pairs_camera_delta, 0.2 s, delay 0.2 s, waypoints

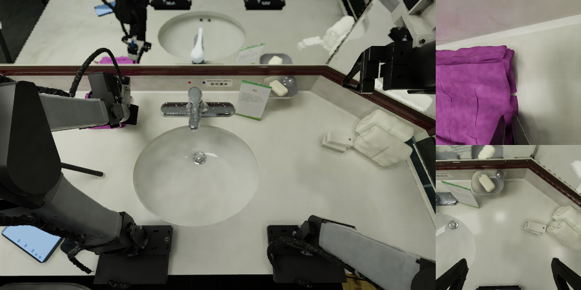R 286 -114 332, 0 -7 100, 100 1 0, 93. L -332 -116 652, -29 -17 94, 94 13 31, 9. Camera 576, 0 -39 -92

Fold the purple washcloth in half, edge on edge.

L: position x=-10 y=-14 z=-59 rotation rx=-4.0 ry=+10.0 rz=-6.0 grip=-9
